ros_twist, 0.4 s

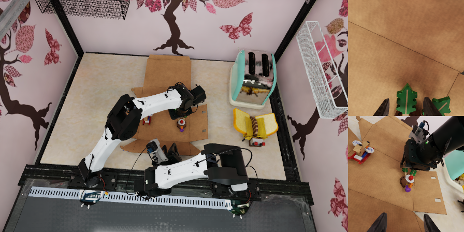R 122 -12 130, 94 -4 -33, 16 -81 57, 43. L 333 -39 46, 32 13 -94, 37 -93 0, 40. Camera -184 -35 915, 50 1 -87, 6 -100 2

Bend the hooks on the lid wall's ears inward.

right_twist: {linear: {x: 0.000, y: 0.000, z: 0.000}, angular: {x: 0.00, y: 0.00, z: 0.00}}
right_gripper: {position: 0.043}
left_twist: {linear: {x: -0.028, y: -0.014, z: 0.083}, angular: {x: 0.00, y: 0.00, z: 0.00}}
left_gripper: {position: 0.040}
